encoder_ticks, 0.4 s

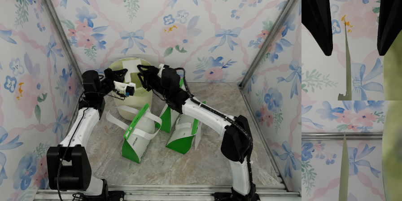R joints 44 119 108 12 -1 90, 466 141 377, 71 71 1, 0 2 -100, 46. L joints 1 83 68 16 37 92, 455 209 382, 81 -59 0, 2 2 -100, 0. Camera -143 84 899, 64 1 -77, 1 -100 0
2549,3405,3279,2183,2033,3073,46,2059,2998,2818,2228,2468,3094,0

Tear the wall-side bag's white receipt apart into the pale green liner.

2548,3402,3278,2182,2033,3073,0,2054,2986,2803,2228,2460,3084,0
